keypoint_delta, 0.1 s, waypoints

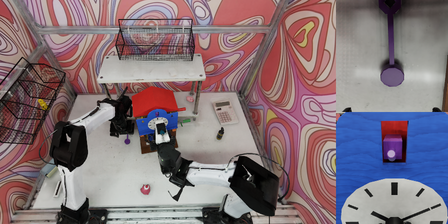R -43 627 426, -23 1 97, 97 0 23, 15. L -232 797 489, 0 100 1, 100 0 9, 66. Camera 873, 0 78 63, 100 1 0

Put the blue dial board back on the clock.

R499500502515499504486499497 L500501500503500500494499500
